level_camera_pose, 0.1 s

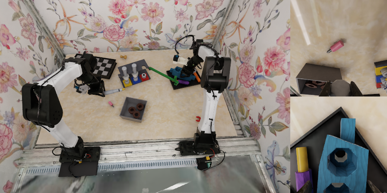R 231 784 675, -34 93 16, 41 -1 91, 71. L -253 715 473, 26 97 1, -4 0 100, 27. Camera 834, -2 85 53, 100 3 0
R558696419466593516541499591071 L437679368526597501496500600027

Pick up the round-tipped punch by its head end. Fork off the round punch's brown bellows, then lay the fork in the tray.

R558698419466593516541499591068 L437679368526597501496500600000
